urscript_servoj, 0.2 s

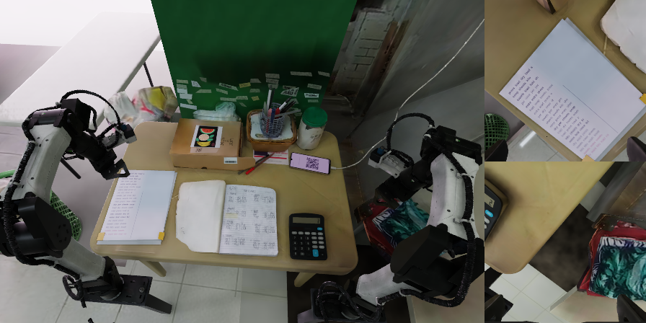R joints -23 92 92 -86 -9 -63, 278 -441 207, 12 12 -99, 65 -76 -1, 93. L joints 12 93 91 -79 16 55, 321 369 204, 20 -25 -95, -71 -70 3, 93. Camera -98 -39 877, 56 3 -83, 7 -100 1
servoj([-0.4015, 1.6032, 1.6078, -1.5054, -0.1574, -1.0996]) # right
rq_move(3) # right
servoj([0.2089, 1.6288, 1.5962, -1.3846, 0.2868, 0.9669]) # left
rq_move(3) # left

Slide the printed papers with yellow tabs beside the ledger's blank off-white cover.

rq_move(0) # right
servoj([0.2069, 1.6354, 1.6035, -1.3572, 0.2830, 0.9662]) # left
rq_move(0) # left
